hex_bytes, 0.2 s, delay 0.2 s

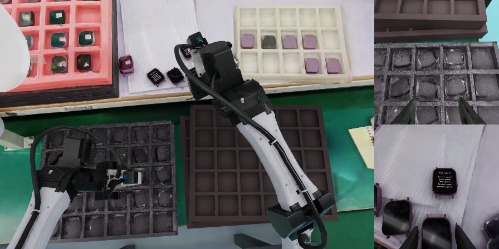R 26 675 353, -33 71 62, 88 0 47, 44. L -167 822 84, 63 77 3, 4 1 -100, 53. Camera 949, 0 95 30, 100 0 0

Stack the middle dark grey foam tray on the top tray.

7AE88E5EE7C385284088DA5E7DD99F7CE809830694
